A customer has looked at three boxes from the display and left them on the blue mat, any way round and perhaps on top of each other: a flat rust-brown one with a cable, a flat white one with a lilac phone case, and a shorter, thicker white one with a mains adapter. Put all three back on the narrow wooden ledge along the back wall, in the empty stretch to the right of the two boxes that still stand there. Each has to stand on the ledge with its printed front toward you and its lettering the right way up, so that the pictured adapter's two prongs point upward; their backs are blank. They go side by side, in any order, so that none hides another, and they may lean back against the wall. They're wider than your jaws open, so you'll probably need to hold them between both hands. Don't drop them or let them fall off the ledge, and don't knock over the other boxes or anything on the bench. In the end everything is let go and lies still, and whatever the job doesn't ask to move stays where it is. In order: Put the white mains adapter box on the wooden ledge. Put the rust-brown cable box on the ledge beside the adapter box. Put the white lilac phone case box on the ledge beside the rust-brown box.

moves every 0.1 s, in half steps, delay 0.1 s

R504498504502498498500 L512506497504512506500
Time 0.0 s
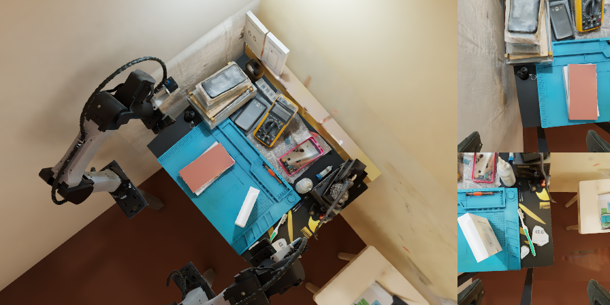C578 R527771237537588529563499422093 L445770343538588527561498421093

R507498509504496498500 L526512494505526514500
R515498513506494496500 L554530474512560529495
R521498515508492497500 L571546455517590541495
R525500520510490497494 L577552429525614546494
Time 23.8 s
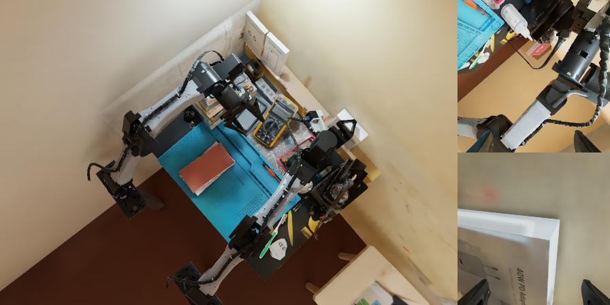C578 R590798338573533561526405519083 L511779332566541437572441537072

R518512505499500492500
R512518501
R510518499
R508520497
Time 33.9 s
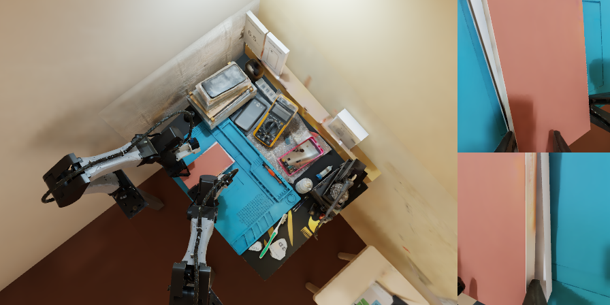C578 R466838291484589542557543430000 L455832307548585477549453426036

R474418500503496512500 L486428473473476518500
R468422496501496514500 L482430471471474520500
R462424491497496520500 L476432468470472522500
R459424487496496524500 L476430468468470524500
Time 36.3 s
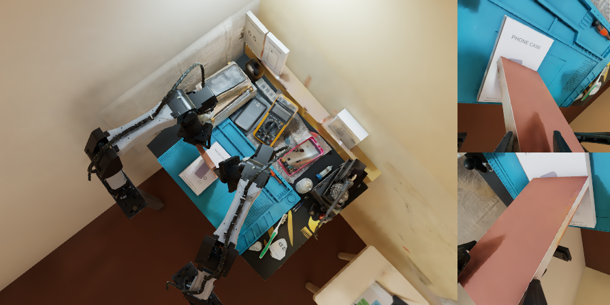C578 R481805303435572525521549415000 L473804323526590465590464475036

R497512514504496506500 L507498484490500501500
R497512514504496506500 L507498484490500501500
R497512514502496506500 L507496484490500501500
R497512514502496506500 L507498484490500501500
R497512514502496506500 L507496484490500501500
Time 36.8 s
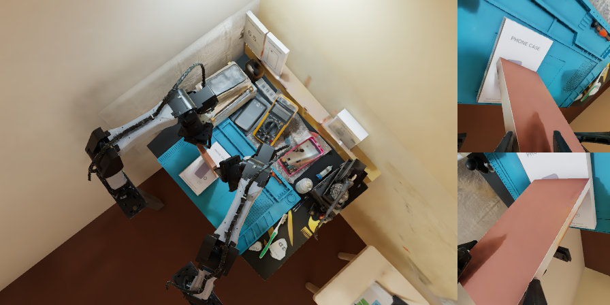C578 R481805304434571524522549415000 L473804324526590465590464475036

R495512510 L505496482490500501500
R493508510 L503496482490500499500
R493506510 L503496482492500499500
R493506510 L503496484492500499500
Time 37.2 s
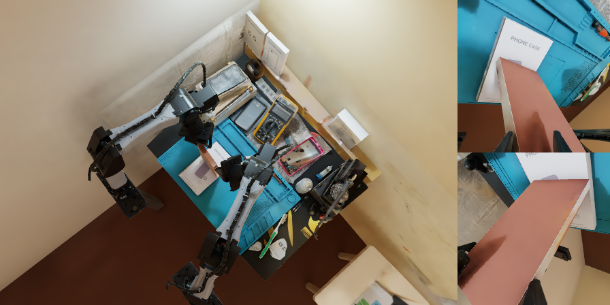C578 R481805304433571524522549415000 L473804324525590464590465475036

R493506510 L503496484492500499500
R493506512 L503496486494500500500
R493504512 L503496488
R493504514 L503496490
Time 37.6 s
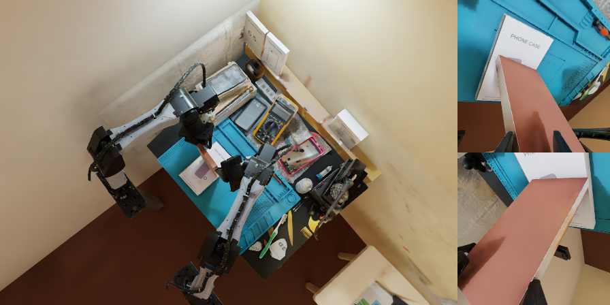C578 R481806303433571523521548415000 L473804323525590463591465476036

R493504514 L503496490
R493504514506500500500 L505498492
R493502516506498500500 L505498492
R493504516506498500500 L502498494
R493502516506498500500 L502498494
R493502516508500501500 L502498494
R493502518508500501500 L502498494
R493502518508498501500 L504498494
R493502518508498501500 L504498494
R493502518508498501500 L502498496
R493502518508498501500 L502498496
R493502518508498501500 L502498496
R493502518508498501500 L502498496
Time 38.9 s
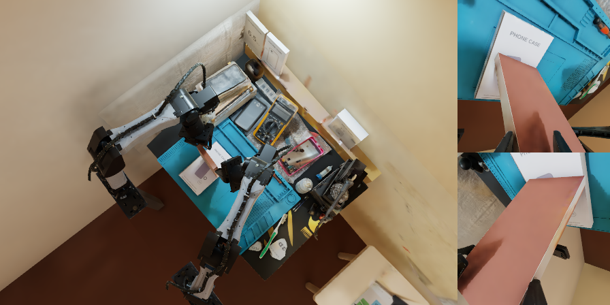C578 R481806303433571522521547414000 L473804322525589463591465476036

R493502518508498501500 L504498496
R493502518508498501500 L502498496
R495502516506500500500 L506498498
R497502516504500500500 L508498503
R503502512502500500500 L510498507
R509502511500500500500 L511500511
R510502507 L507502515502500498500
R512504503 L503504518
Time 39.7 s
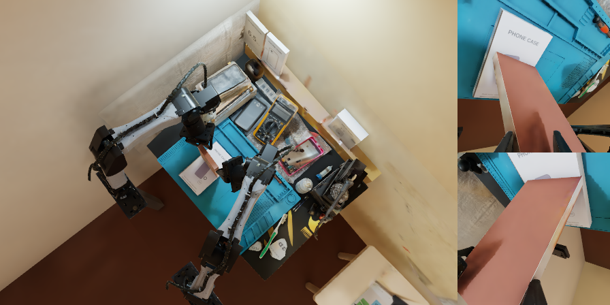C578 R483806303433571521520546414000 L474804322525589461591465477036

R510506499 L497508522
R513508493 L490512527
R515510483 L483516537508500501500
R516512473498498498500 L477520547510500503500
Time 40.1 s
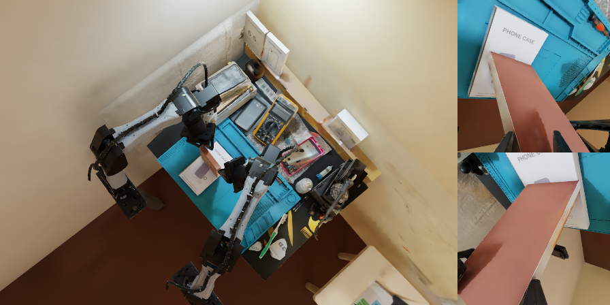C578 R485808302433571523521548415000 L475803322527586457590461479036

R527506454 L475520548512500505500
R538498436 L475522546516500507500
R562488414498500496500 L475524548520500507500
R581476395501500492500 L474524552521500509500
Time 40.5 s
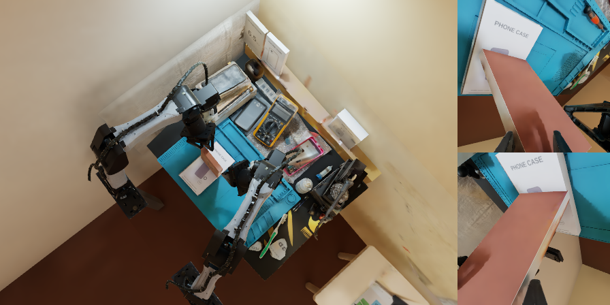C578 R490811298433570524521549416000 L475803321529584453589459480036

R570466407505498488500 L472526554523500510500
R551460425509496487500 L472526554523498510500
R518466447505492490500 L475526550523498512500
R495472460498492494500 L479524541521500511500
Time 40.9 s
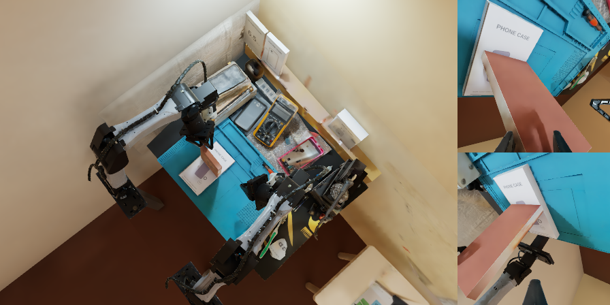C578 R503808290437571531522555419000 L474803323529584455589458480036

R488478465492494497500 L484520531519502511500
R488478465490496497500 L486516523515502509500
R490478465490498497500 L489514517511500509500
R490478467490498497500 L491510513510500507500
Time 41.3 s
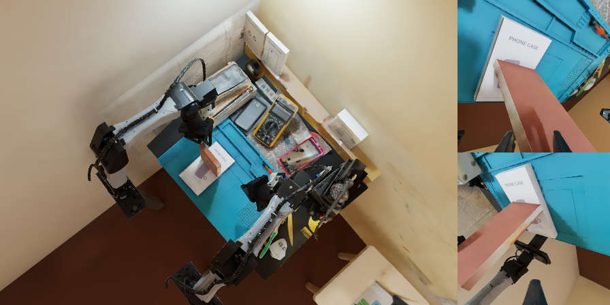C578 R502808290437571530524555420000 L473805326527588460590462477036

R492480471492500499500 L493506508506498504500
R493486478494500500500 L496502504
R495496486494500502500
R497502492
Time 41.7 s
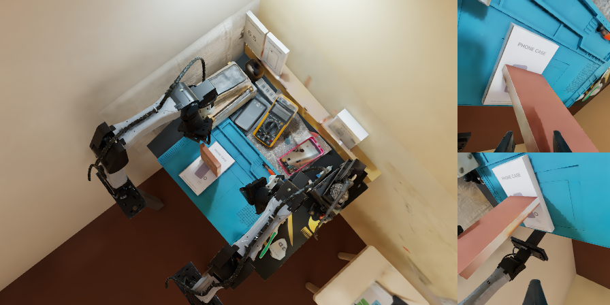C578 R501805287438573528526553419000 L472806327524589462590465476036

R496504496 L500496498
R496504496 L500496498
R496504498 L500496498
R498502498 L500496498
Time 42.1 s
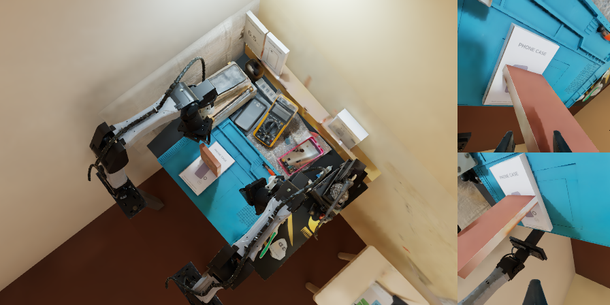C578 R501805286438573528526553419000 L472806327524589462590465476036

L500496496
L502496498
L502496498
L502496498
L502496498
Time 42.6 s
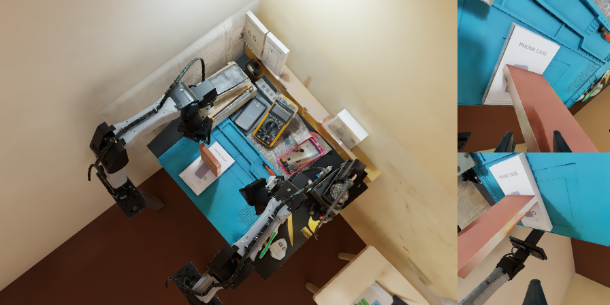C578 R501805286438573528526553419000 L472806327525589462591465476036

L502496498
L502496498
L502496498
L500496498498496500505
L498498500496492502505
R496498498 L490500497489474507519
R496498498 L484502497485456513517
R496498498 L487502487478434523517
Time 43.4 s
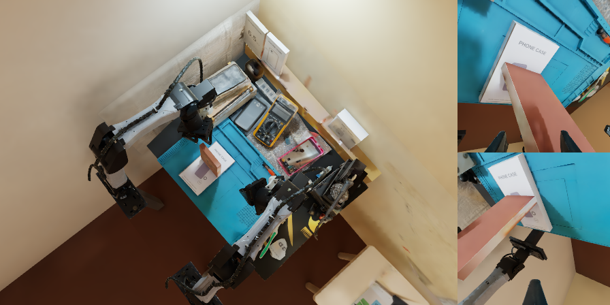C578 R501806286437573527526552419000 L471807327526588461593467486056

R496496498 L497498478474420526509
R496496498 L517496459468408532500
R496498498 L532494442464400536500
R496498496 L542492435464404536485
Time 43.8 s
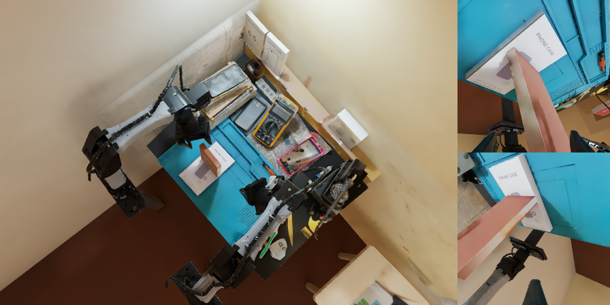C578 R501806287438573528526553419000 L472806320530587461593484534061

R496498496 L544492441466410536485
R494498496 L526496466476434526481
R496498496 L511502483485458519489
R496498496 L502502494491476511477
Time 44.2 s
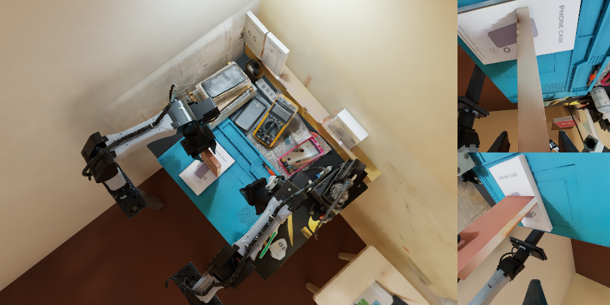C578 R501806287438573528526553419000 L475805315531587461580499560040

R496498496 L500504496495488508482
R496498496 L498504496498494506491
R496498496 L498504496
R496498496 L498504496
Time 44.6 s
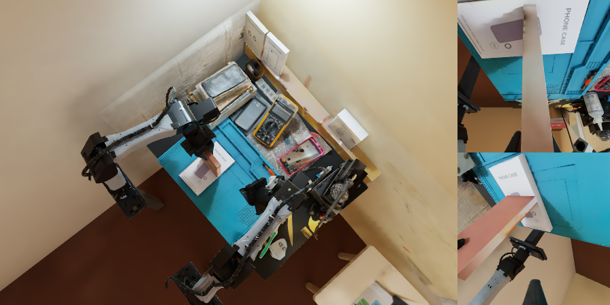C578 R501806287438573528526553419000 L476805315531587461576501565022

R494498496 L498504496
R496498496 L498504496500502502485
R496498496 L498504498500502502485
R496498496 L498504500500500502493
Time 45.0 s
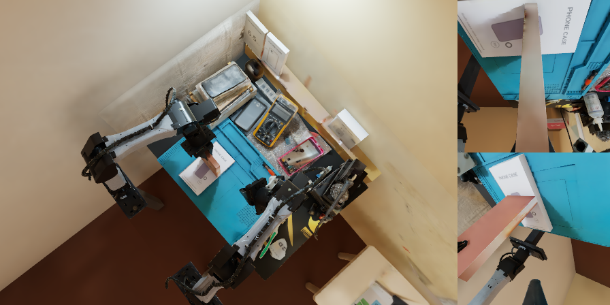C578 R501806287438573528526553419000 L476805314531587461576502565010

R496498496 L498504500
R496498496 L498504500
R496498496 L498504500
R496500496 L496504500500500502490
R496500496 L496504500500500502490
